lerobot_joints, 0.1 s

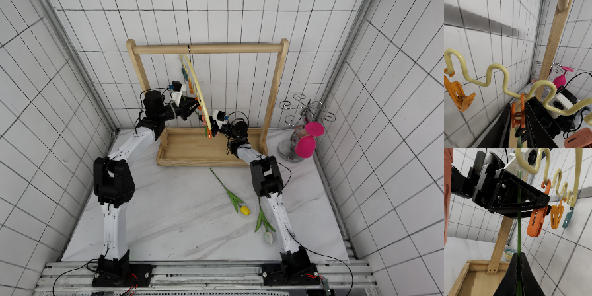R joints 19 155 125 63 -52 7, 572 32 252, 24 91 33, 88 -35 33, 4. L joints -14 127 116 10 44 -2, 579 46 336, 52 -85 0, -85 -52 7, 19. Camera -134 -53 879, 64 0 -76, -1 -100 0
{"right_j1.pos": 19.0, "right_j2.pos": 155.3, "right_j3.pos": 125.5, "right_j4.pos": 62.9, "right_j5.pos": -51.5, "right_j6.pos": 6.7, "right_grip.pos": 4, "left_j1.pos": -13.6, "left_j2.pos": 127.3, "left_j3.pos": 116.0, "left_j4.pos": 10.0, "left_j5.pos": 43.9, "left_j6.pos": -2.2, "left_grip.pos": 21}

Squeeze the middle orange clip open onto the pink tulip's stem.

{"right_j1.pos": 19.0, "right_j2.pos": 155.3, "right_j3.pos": 125.5, "right_j4.pos": 62.9, "right_j5.pos": -51.5, "right_j6.pos": 6.7, "right_grip.pos": 0, "left_j1.pos": -13.4, "left_j2.pos": 125.8, "left_j3.pos": 113.9, "left_j4.pos": 9.3, "left_j5.pos": 44.1, "left_j6.pos": -0.7, "left_grip.pos": 14}
